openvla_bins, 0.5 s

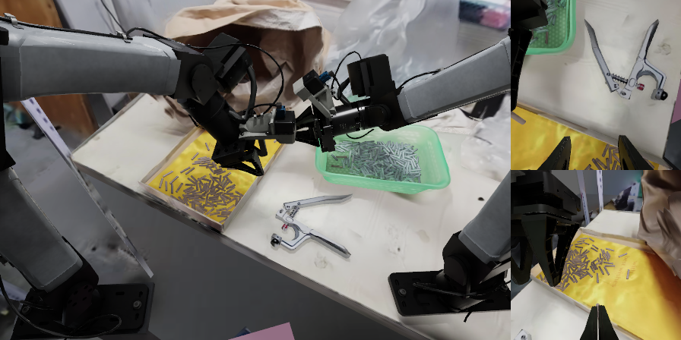R 62 -75 618, -95 21 24, 2 -72 69, 3. L 8 -15 575, 55 56 62, -17 81 -57, 44. Camera 554, 1 -62 -79

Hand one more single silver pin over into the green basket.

165 127 128 127 144 119 0 160 153 111 137 119 163 122
